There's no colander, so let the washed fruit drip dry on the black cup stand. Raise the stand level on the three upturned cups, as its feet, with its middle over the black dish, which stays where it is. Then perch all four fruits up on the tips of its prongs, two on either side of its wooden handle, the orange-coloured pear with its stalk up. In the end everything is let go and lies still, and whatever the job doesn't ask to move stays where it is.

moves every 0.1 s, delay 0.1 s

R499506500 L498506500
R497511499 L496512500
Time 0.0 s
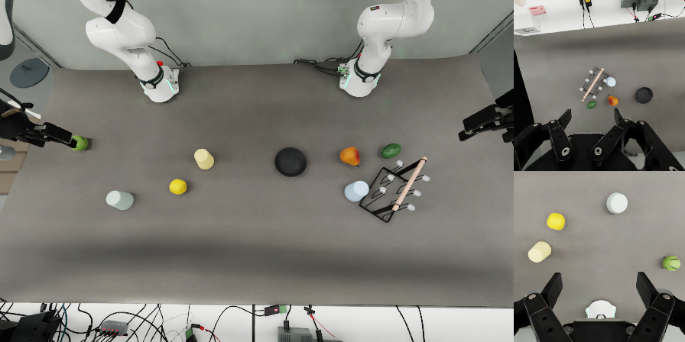C570 R359630316498600507400498504089e359567430 L623615310503600500400503507089e621567427

R493527497 L490531499500504499500
R488541495499502500500 L484547498500508499500
R482561493498504500500 L477566499501520496500
R477575493497507500500 L474579501503530494500
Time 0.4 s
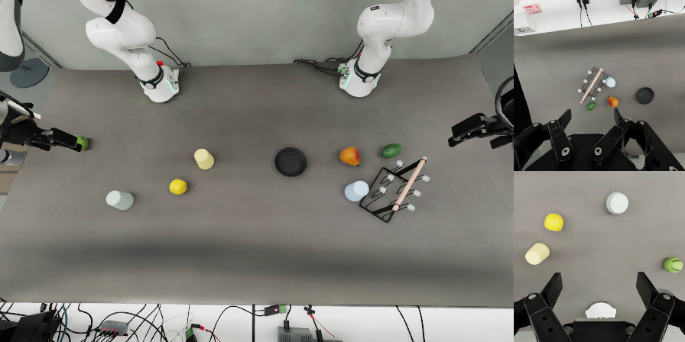C570 R358638315498600508400498505089e358567429 L620623309503600501401503511089e621567426

R474585493497509500500 L473585503504538492500
R474589494496510500500 L474587503505542492500
R474589495496511500500 L475586501505544492500
R475588494496511500500 L477585500506544492500
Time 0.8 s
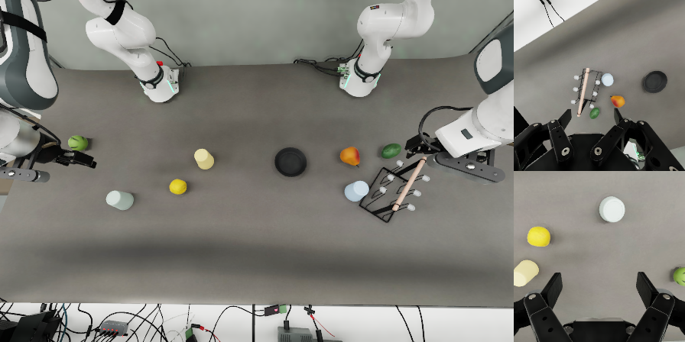C570 R351662312499600505401498512089e357568426 L611649309508600504411506545089e619568424

R476585494496511499500 L477585499507544492500
R477584493496511499500 L477584498508545492500
R480574493497509499500 L476584497508544493500
R484565493497507498500 L475584495509543493500
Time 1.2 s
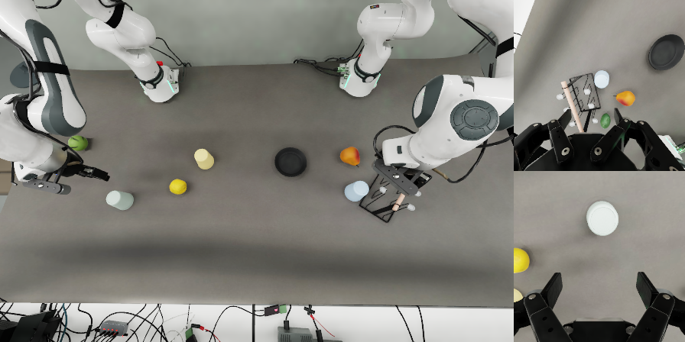C570 R344689311498600502402498521089e356571418 L603675309517598507439505579089e616571417

R489546494498505498500 L477577495507534495500
R492530494498504498500 L479569495506526496500
R496514496498503498500 L486550494503516497500
R498503496498502498500 L491533494501510498500
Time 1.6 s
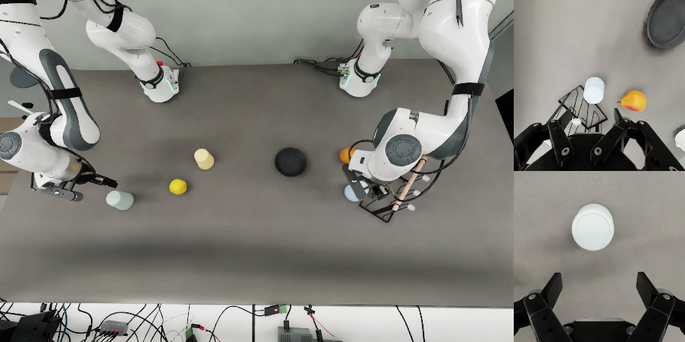C570 R340705310498600502403498525089e355575410 L596699309523597509467500594089e612578406

R500497497 L497514493499506498500
R500496497 L500501492498505499500
R500496497 L501494492498504499500
R500496497 L501493493498504499500
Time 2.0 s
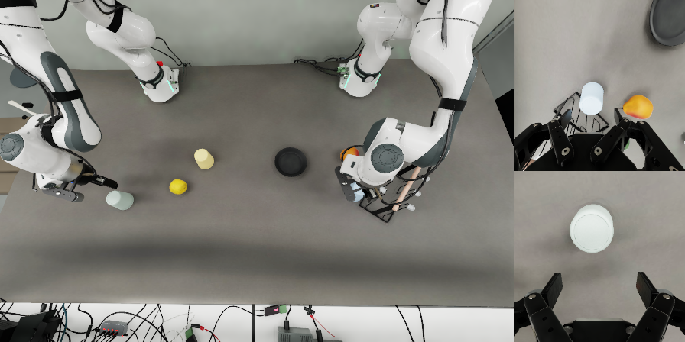C570 R340706310499600502403498525089e355575409 L594707309524597509471498596089e611581402

R499496498 L501493494499503499500
R499496499 L501494494499503499500
R500497500 L501494495
R500497500 L501496497
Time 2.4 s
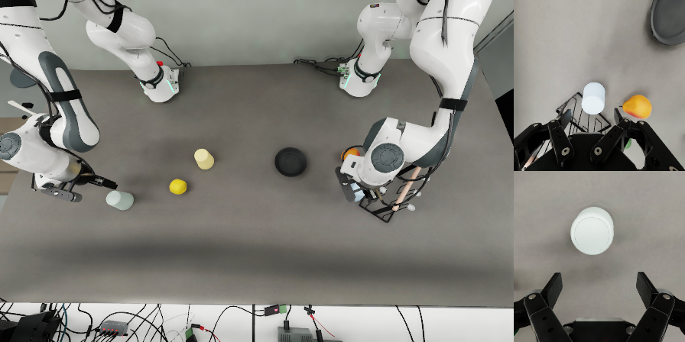C570 R339705309500600501404500527089e355575409 L594706308524597508472499596089e611581402

L501498500
hold
L500499502
R501501502 L500499502
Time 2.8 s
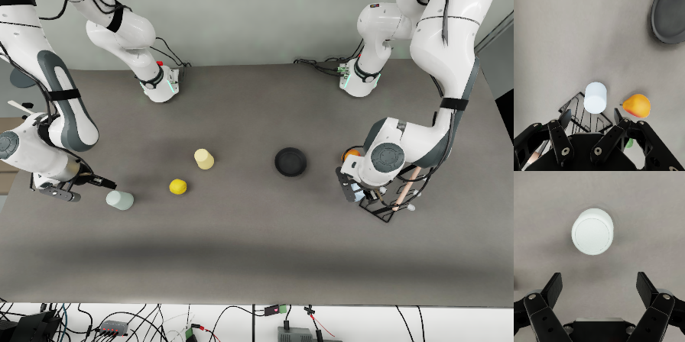C570 R339704308500600500403500526089e355575409 L594705307525597507474500596089e611581402

R501501502 L501499502
R501501502 L501499502
R501501502 L501499502
R501501502 L501499502
R501501502
R501501501
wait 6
R500503497 L501507501
R500505493 L503512501
R500514482 L507528502
R499523472 L510543503
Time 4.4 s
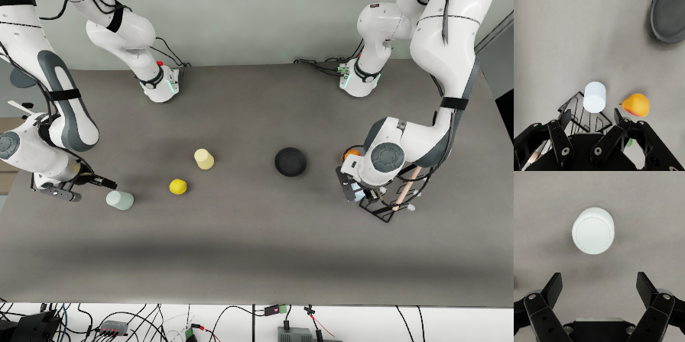C570 R340705309500600500403500526089e355575408 L594705308525597507474499596089e611581402

R499536466 L512553501
R498547464 L512558500
R497551469 L510551498
R497551476 L508541497
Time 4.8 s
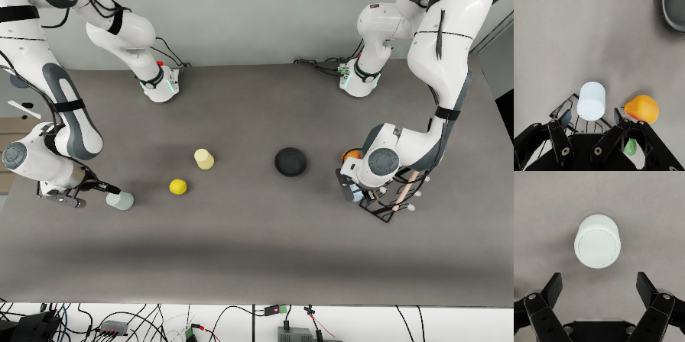C570 R340712304501600501404500526089e355579402 L598716309525596508475498597089e611583398

R497540482 L504527496497498500460
R497530485 L502516496497498499460
R497516486498499501460 L500508496497498499460
R498508487498499501460 L500504496497498500460
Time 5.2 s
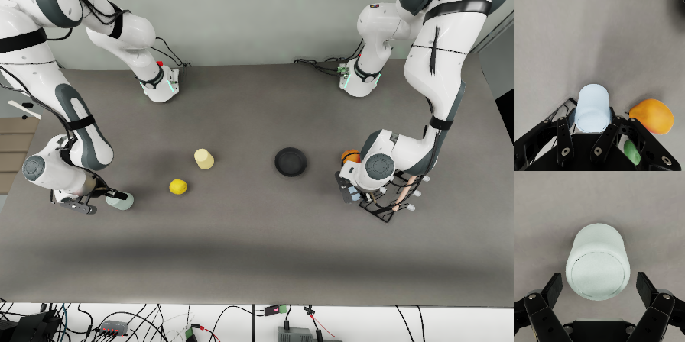C570 R340724302500600502404500527088e354585395 L599723310525596509475498597070e611586395

R498502487498499501460 L499504496497498500460
R498500488498499501460 L499504497498498500460
R498500489498499501460 L499498497498498500460
R498501490499499501460 L499491497498498500490
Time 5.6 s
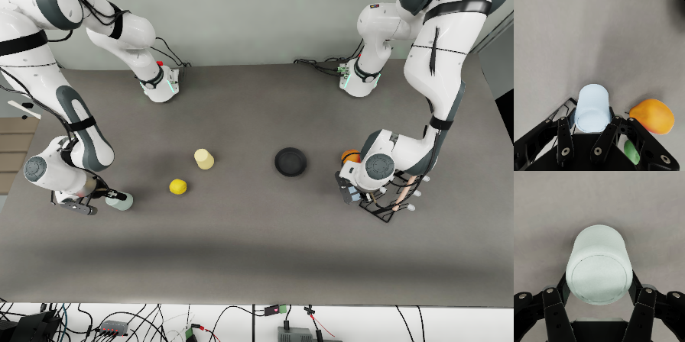C570 R340725302500600502404500526068e354586394 L599723309525596508475498597068e611586395

R498495490499499501460 L499474497498498500490
R499488490 L499459497498498500490
R499472491 L499456499
R499457493 L499460500
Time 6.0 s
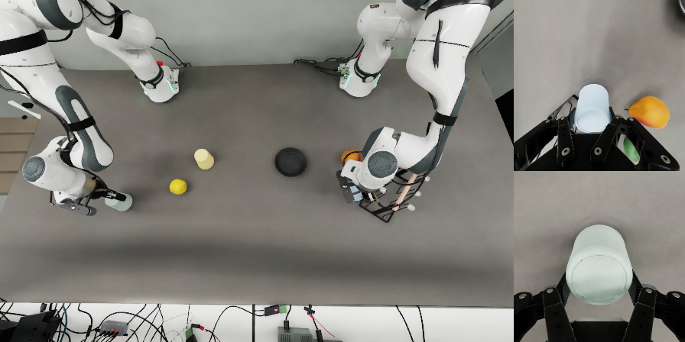C570 R340723300500600501404500526068e354585395 L600717308526596507475500597068e612584397

R499455496 L498475501
R499458497 L498490502
R498473499 L497501503
R497487499 L497506504501499502490
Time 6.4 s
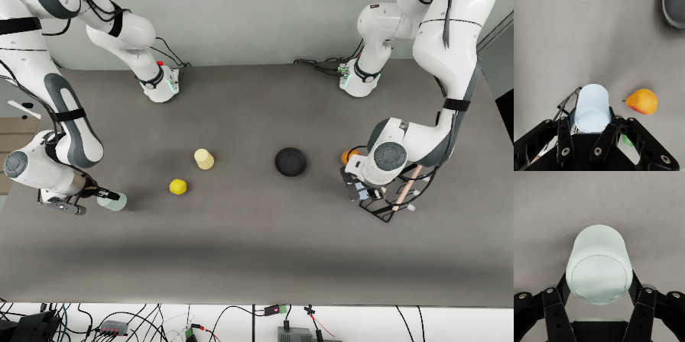C570 R340712299501600500404501526068e355582399 L600708308527596505475502597068e612580402

R497497499 L496506504501499502490
R497501499 L496506503501499502490
R497502499 L496504501
R497502499 L497503499
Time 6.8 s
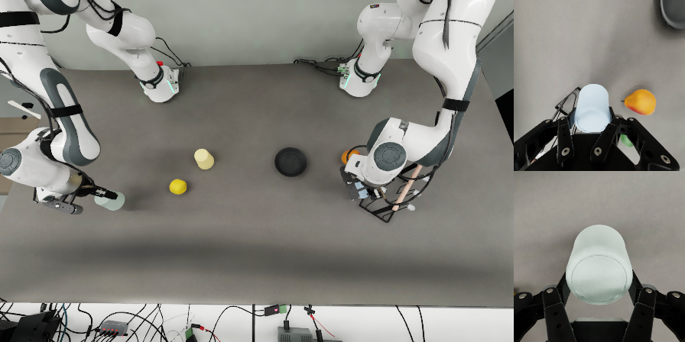C570 R341709299501600500404501526068e355581400 L600709309526596507474501597068e612580402

R496501499 L498502498
R496501498 L499502498
R496501498 L499502498
R497501498 L499501497
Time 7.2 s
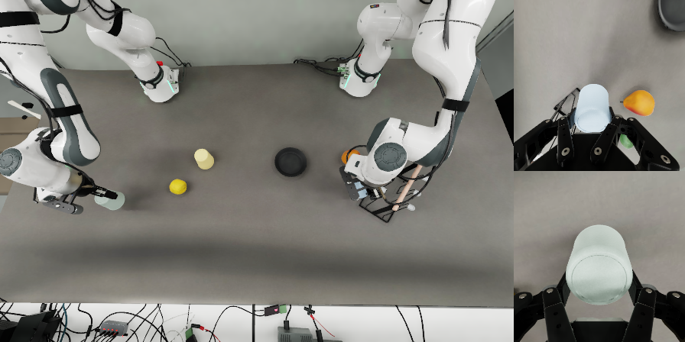C570 R340710300501600500403501526068e355581400 L599709309526596507473500596068e612580402

R498501498 L499501498
R499501497 L500500498
R499500497
R499500497
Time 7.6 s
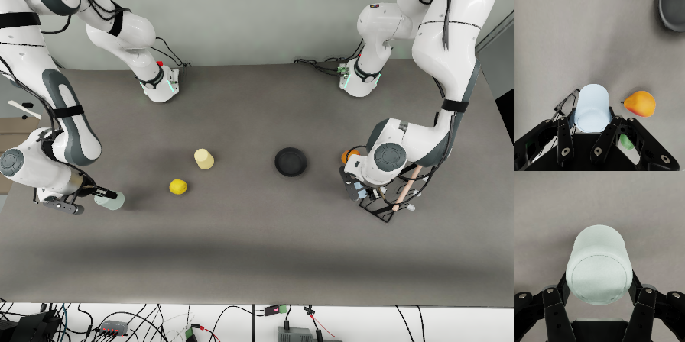C570 R340710300500600501403499525068e355581400 L599709309525597507474500596068e612580402

hold
hold
hold
hold
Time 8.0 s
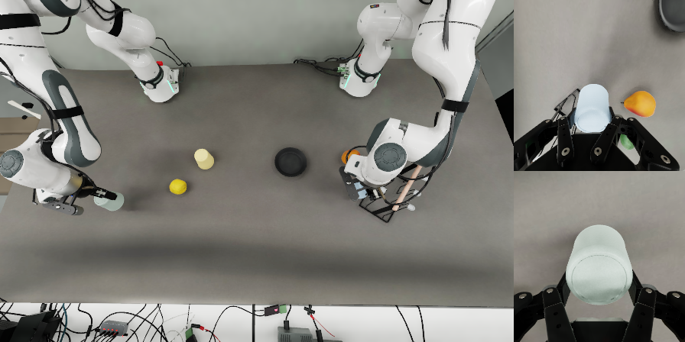C570 R340710299499600501403499525068e355581400 L599709309525597507474500596068e612580402

hold
R507498502
R513497503
R531493506500499500490
R547490509499497500490
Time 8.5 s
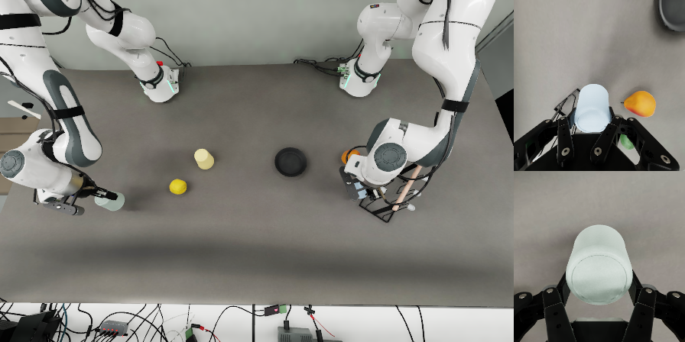C570 R341710299499600501403499526068e356581400 L599709309525597507474500596068e612580402

R569485514499492499490
R585480520499488499490
R593476526500482499490
R594474529500478499490
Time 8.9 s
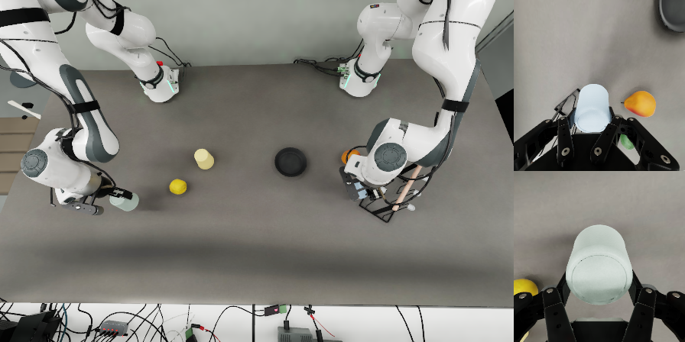C570 R360708299499600501402499518068e361580401 L599709309525597506474500596068e612580402

R592475530500474499490
R589477529499473499490
R588481528499471499490
R587485527499470500490
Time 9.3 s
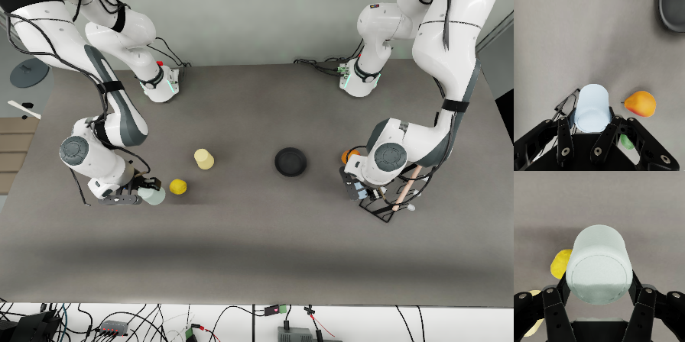C570 R390701305499600501400499494068e367577407 L599709309525597506474501596068e612580402

R587490526500470500490
R588493523500470500490
R590497519500469499490
R591502515500469499490
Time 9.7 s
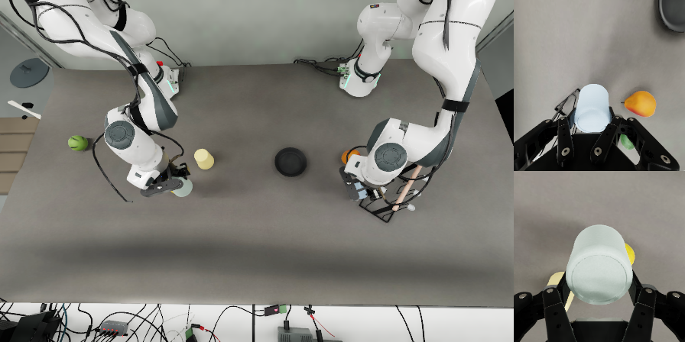C570 R418698312499600500406499466068e373577409 L599709309525597506474501596068e612580402

R592511513501469499490
R593517511501469499490
R594521510501469499490
R594523509501470499490
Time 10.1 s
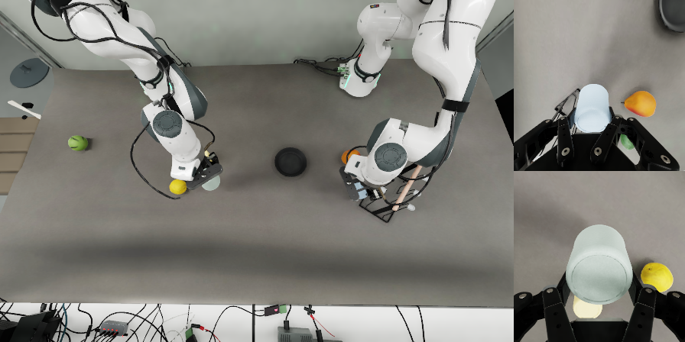C570 R445700318499600499420498440068e381581406 L599709309525597506474501596068e612580402

R595523509501471499490
R596522510502473499490
R594521509502478499490
R591521508502482499490
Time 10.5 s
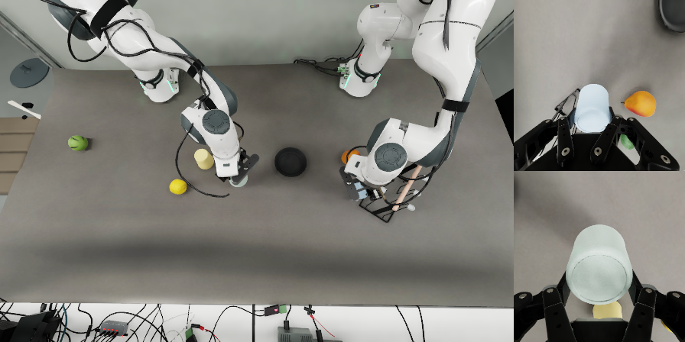C570 R472706323498600499439498421068e392591399 L599709309525597506474501596068e612580402

R576527506501488498490
R563533505501492498490
R543538504501495498490
R529539503501497498490
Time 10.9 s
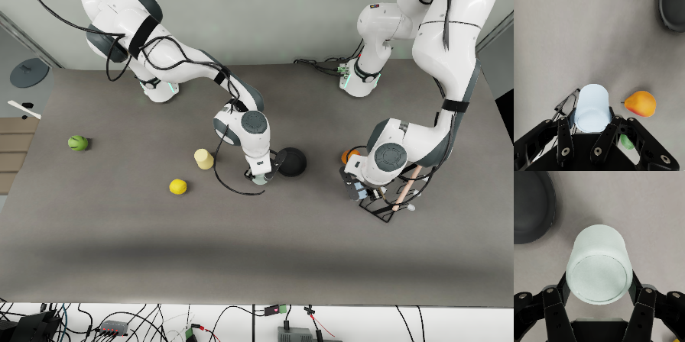C570 R493714327498600499448498414068e404604396 L599709309525597506474500596068e612581402

R519531502
R515521501
R513510499
R512502499
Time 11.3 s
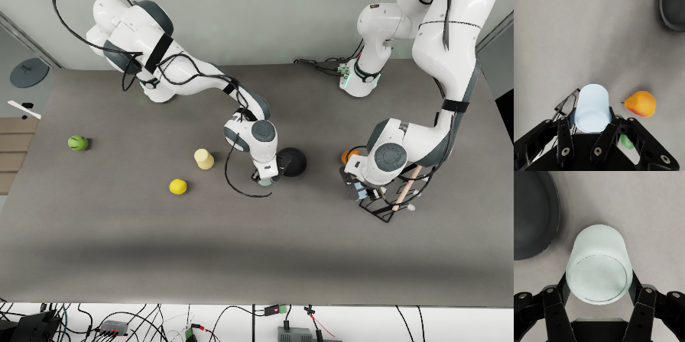C570 R497724329497600501449499414068e408612393 L599709309525597506474500596068e612581402

R511499499499500497490
R509501499
R509501500
R508501500
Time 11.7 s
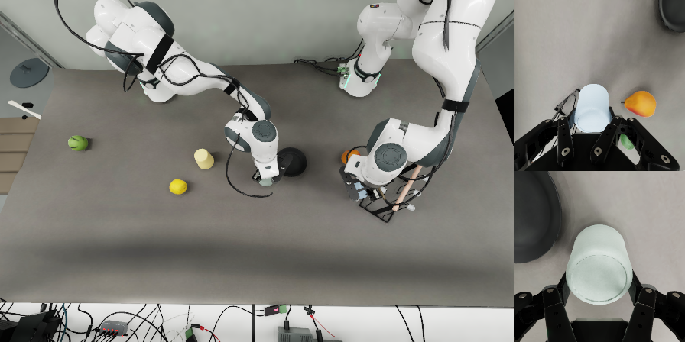C570 R498724328498600500449499414068e409612393 L599709309525597506474500596068e612581402

R506501500
R503500500
hold
hold
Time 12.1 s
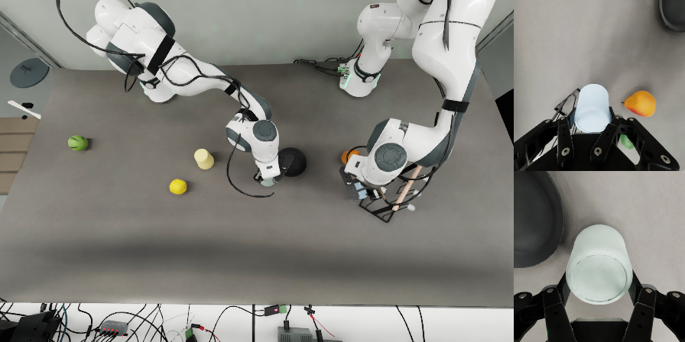C570 R500725328500600499449499414068e409613393 L599709309525597507474500596068e612581402

hold
hold
R500500501501500500521
R500500501501500500521
R500500501501500500521
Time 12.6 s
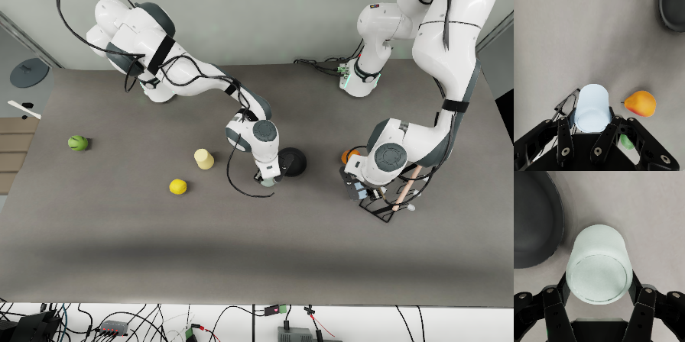C570 R500725328500600499449499414070e409613393 L599709309525597507474500596068e612581402

R500500502501500500515
hold
R499500502
R499500502
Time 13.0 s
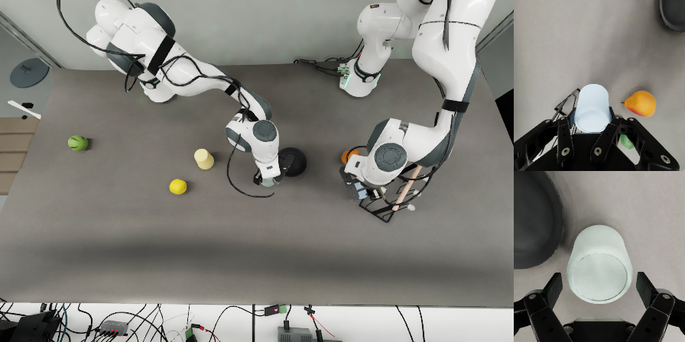C570 R500725328500600500449499414088e409613393 L599709309525597507474500596068e612581402

R499500502
R499500502
R499499502
R499499502
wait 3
R500493501
R500487500
R498472500 L497500504
R495459501 L493500508
R482454506501503501500 L483501519500502500490
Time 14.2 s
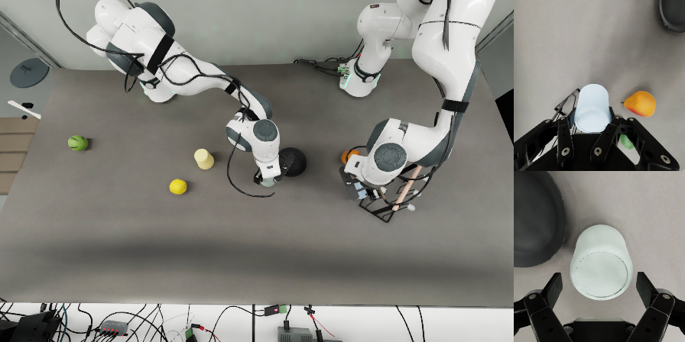C570 R501722328500600500449500414088e409612394 L599709309525596507474500597068e612581402

R470455511503506502500 L474501530500504500490
R449464519506515505500 L462501547500507500490
R431474527509523508500 L454499561499510501490
R417480532510530512500 L449496571498513501490
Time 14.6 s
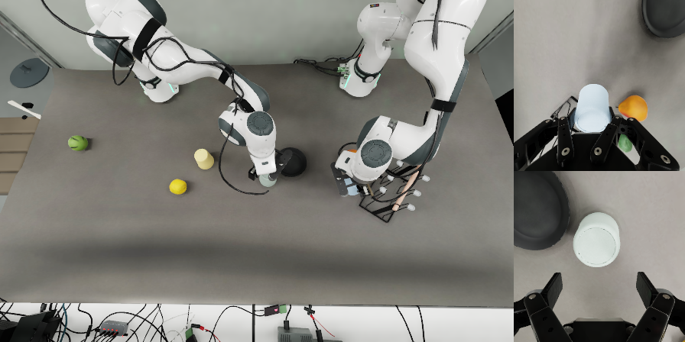C570 R495710330498600505442503418088e405604395 L590711314526596507480498598068e609580403

R409481535511534514500 L448493576497514501490
R414482533509531513500 L455493572496512500490
R421483530506526512500 L462494565496510500490
R438487524503518509500 L473506549495506500490
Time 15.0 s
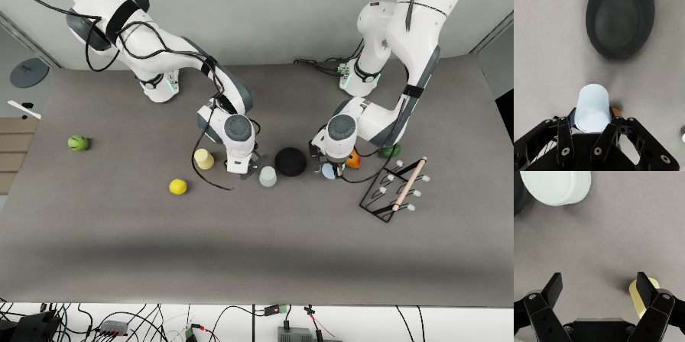C570 R473705337490598519421504439088e396594398 L572712333526596505495496600068e606576411

R453491520501511506500 L480517536495503500490
R470494515499507503500 L488526521495501500490
R480497510498504502500 L492532512496500500490
R487498506498503501500 L494530505497499500490
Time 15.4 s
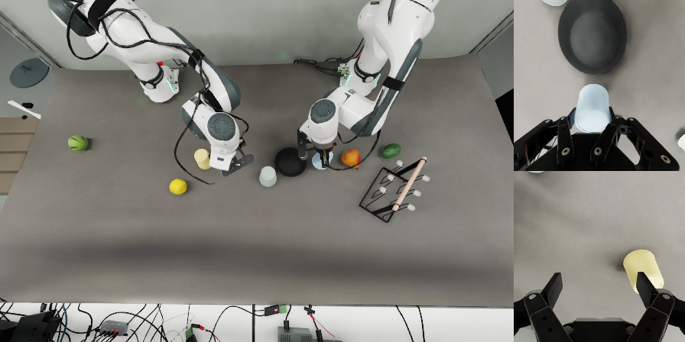C570 R462702342487596524415501448088e391588402 L564715343526596503500497600068e603575414

R490500503498503501500 L494526503497499500490
R491500501498503501500 L496517501497498500490
R491500501498503501500 L496508498496498501490
R493499500498502500500 L497502497496499501490
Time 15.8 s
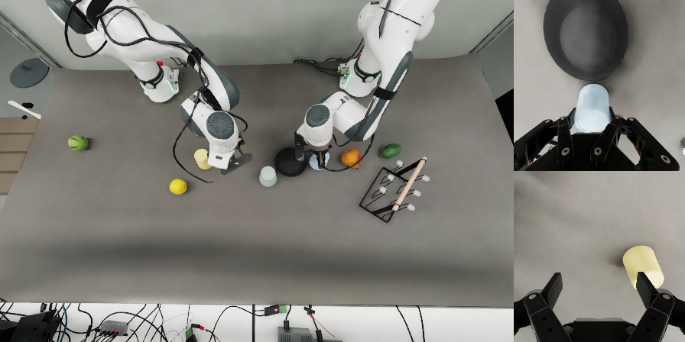C570 R460702343486596524414501449088e391587403 L563723345526596503500496600068e602577410

R495499500 L498499496496499500490
R498498501 L499499497496499500490
L499499498496499500490
L499500499497499500490
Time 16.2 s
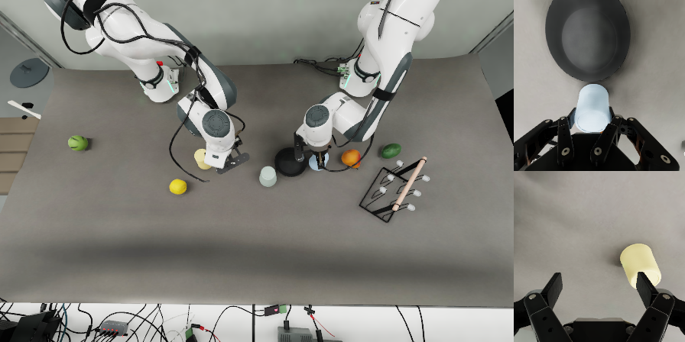C570 R458701343487596523413500450088e390585404 L562723344526596502500498600068e601577410

R502501500
R502502499 L500500503
R502502498 L501501503
R502502498 L501501503
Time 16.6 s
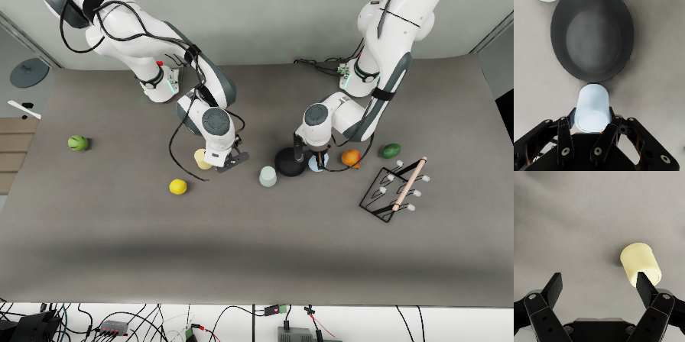C570 R458701343487597522414500450088e389584405 L562723343526596500499500600068e601577410

R502502498 L502501503
R502502498 L502500503
R502502499 L502499502
R502502499 L501499501
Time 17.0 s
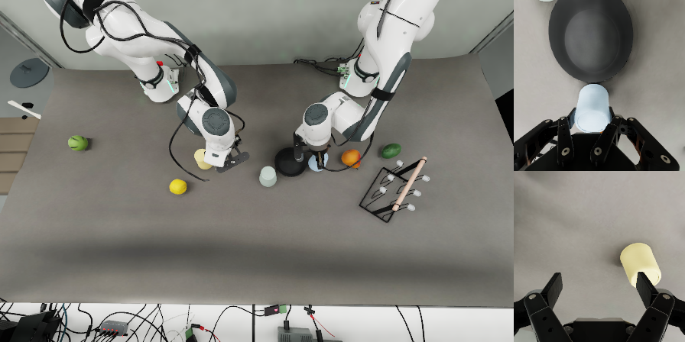C570 R458701343487597522413500450088e389585405 L562723344526596500499500600068e601577410

R502502499 L501499501
R502501498 L501499501
R502501498 L501499501
R502500498 L501499501
R502499498 L501499501
R501499498 L501499501
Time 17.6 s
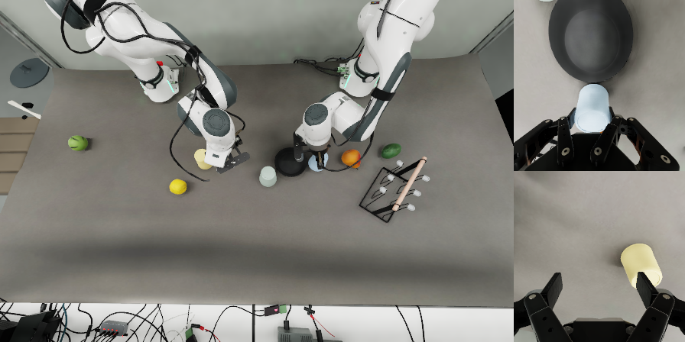C570 R459702343487597523413500450088e390585404 L562723344526596500499500600068e601577410

L501499501
L501499501
L501499501
hold
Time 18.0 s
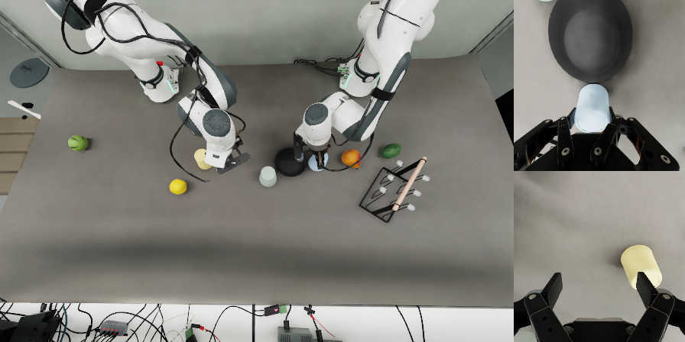C570 R459702343487597522413500450088e390585404 L562723344526597500499500600068e601577410

hold
hold
hold
hold
R493501502 L500499499500500500521
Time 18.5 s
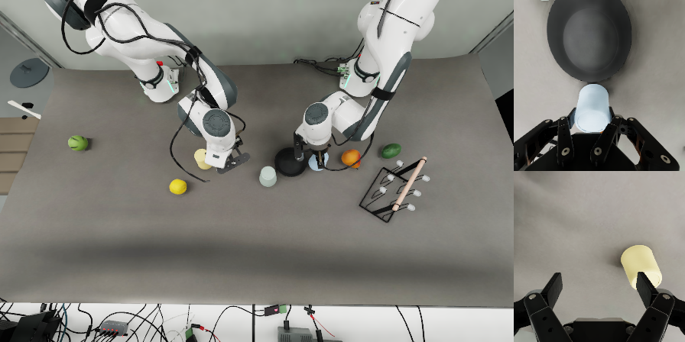C570 R459702343487597522413500450088e390585404 L562723344526597500499500600068e602577410

R487503502 L500499499500500500521
R470509504 L500499499500500500521
R453515506 L500499499500500500515
R435521508 L498493499
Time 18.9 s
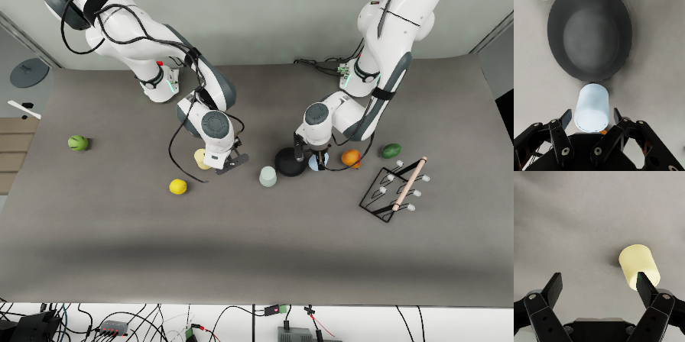C570 R456703342486596523413499450088e389585404 L562723344526597500499500600088e602577410

R423522510 L496488500
R427526514 L495474499
R436529518 L494461499
R456533520497499499500 L505454494501498501468
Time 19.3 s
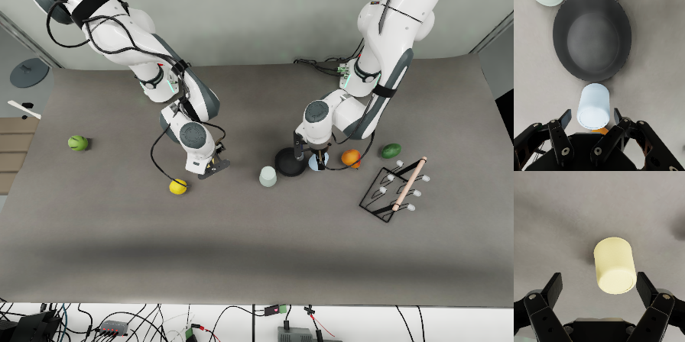C570 R438712342486596525413500451088e384582404 L562720343526596499499501600088e602576412

R472536521497499499500 L515452489501496502468
R483531518497498499500 L536456479500490504468
R489526513498498499500 L552462474499483506485
R491516507498498500460 L565467470498476509500
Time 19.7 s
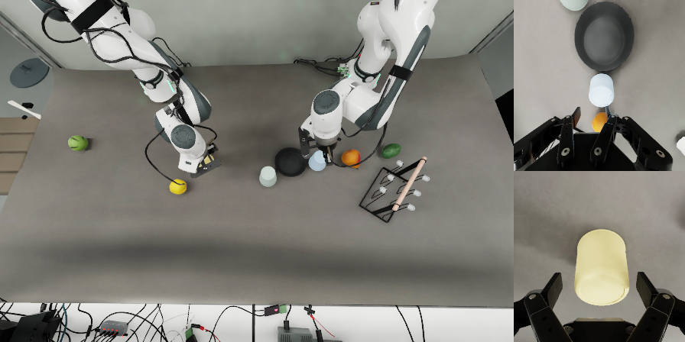C570 R430722347487596525413500452088e382581405 L567706338526597497492505600056e607571419

R493509503498498500460 L572469469498472511500
R494503501497498500460 L573468468497470512500
R495500500497498500460 L570467466496469513500
R495499500497498500460 L567467465496468513500
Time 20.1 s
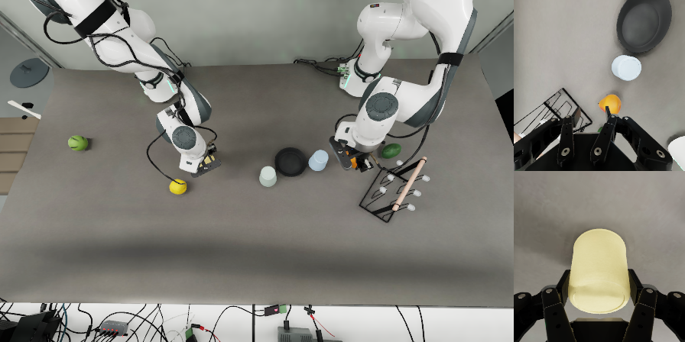C570 R429725348487596525412501452069e382582404 L591696328519598500462508592056e614568425

R495499500497498500460 L565467463497468513500
R495493500497498500460 L564466459498469512500
R495486500497498500490 L563466457499469512500
R495470500497498500490 L555469459501475510500
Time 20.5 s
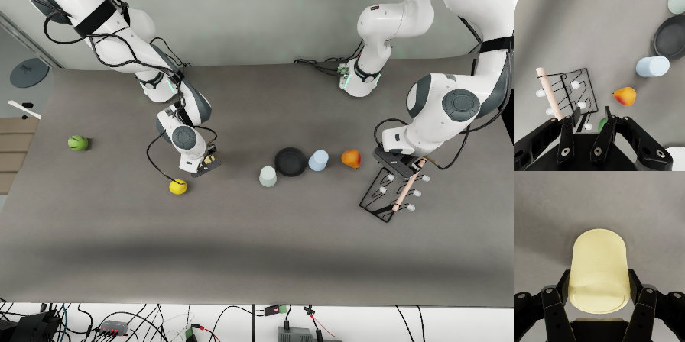C570 R429725348487596525412501452069e382582404 L614686319508600498434507574056e619567428

R494454500497498500490 L547474461501481508500
R494451502 L530484467502489506500
R494454504 L516493471503494505500
R495468506 L503501478503498505500
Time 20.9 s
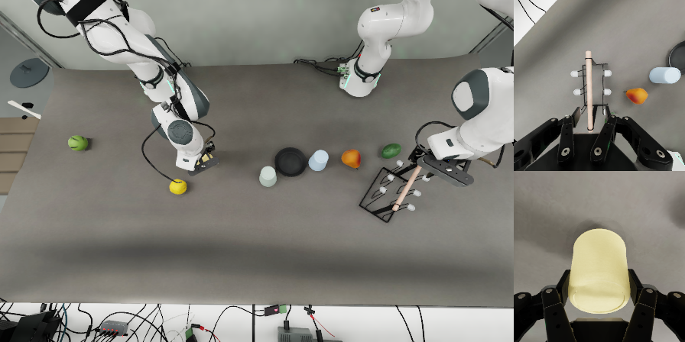C570 R429716346486596523413499451069e380579408 L632676312504600497420505560056e623567427

R496483508 L496505482503500504500
R496493508 L493507485503501504500
R496498509 L493506488503501504500
R496498508 L493505489502501504500
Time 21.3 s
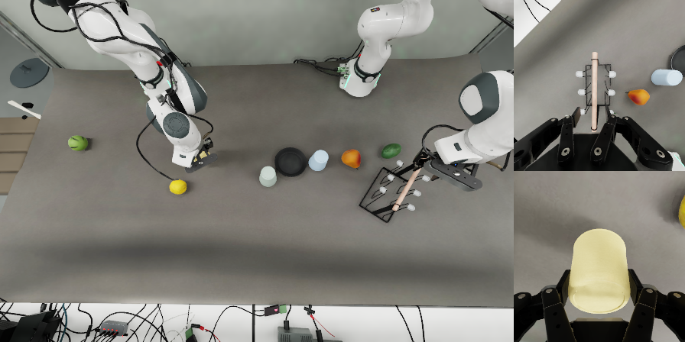C570 R429710346486597522413498451069e379577411 L633676310504600498419504559056e623568424

R496498508 L493504489502501504500
R496498508 L495503488502502503500
R496497506 L497502489
R497496503 L498501492
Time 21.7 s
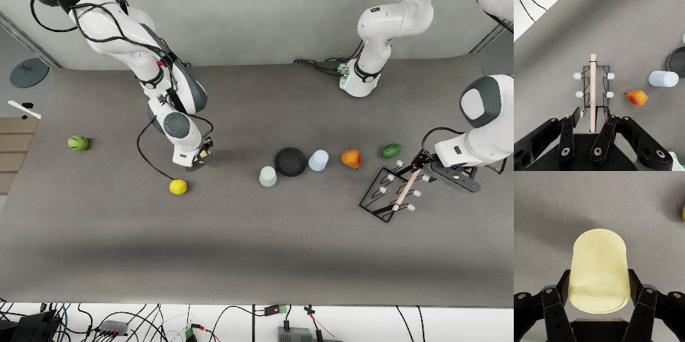C570 R429711348486596523413499450069e379576411 L632677309501600500419500559056e623569422

R498496501 L499499496
R499497500 L499498500
L500497503
L500497504
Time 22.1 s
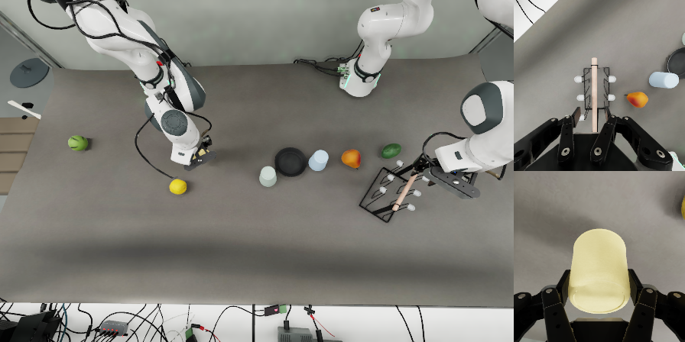C570 R428709348486597522413499450069e378575413 L632677306500600501420500560056e623570419

R501502499 L500498504
R501502499 L500498504
R502502498 L500498504
R502502498 L500498504
R502502498 L500498504
R502502498 L500498504
R502502498 L500500504
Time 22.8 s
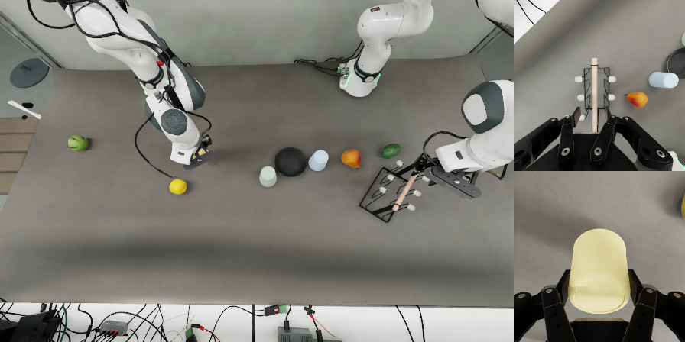C570 R428709349486597522413499450069e378575413 L632677306500600501420500560056e623570419

R502502498 L500501504
R502502498 L500502503
R501502499 L500502502
R501502499
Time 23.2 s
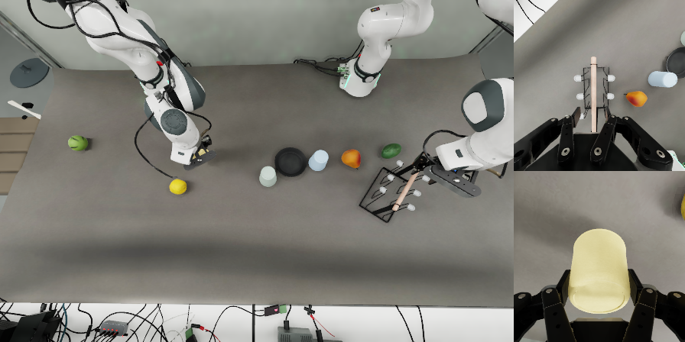C570 R428709348487597522413499450069e378575413 L632677307500600501420500560056e623570420

R501502499
L500500498
L500500497
L500500497
